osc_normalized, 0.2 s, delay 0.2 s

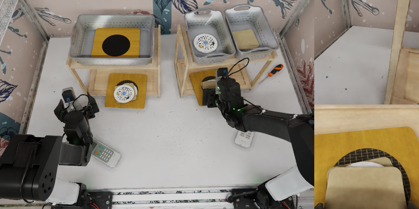R 403 -187 48, 77 5 -63, 6 -100 0, 80. L 354 349 95, 92 34 -21, 34 -94 -5, 93. Camera -23 50 808, 44 -1 -90, -2 -100 0

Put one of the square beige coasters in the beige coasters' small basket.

[-0.157, -0.014, 0.069, 0.003, -0.008, -0.001, -0.64, 0.000, 0.000, 0.000, 0.000, 0.000, 0.000, -1.00]
